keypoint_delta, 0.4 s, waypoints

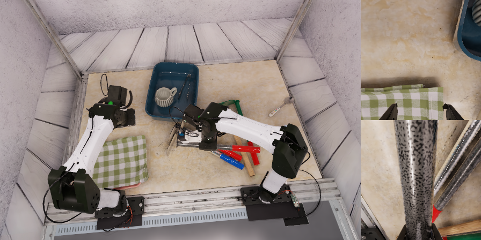R 94 836 331, 3 100 -2, 11 2 99, 22. L -247 792 432, -5 91 40, 99 0 14, 56. Camera 960, -2 88 48, 100 2 0

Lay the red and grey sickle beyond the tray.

R508473520488500531505498478 L500501501496499498505499500
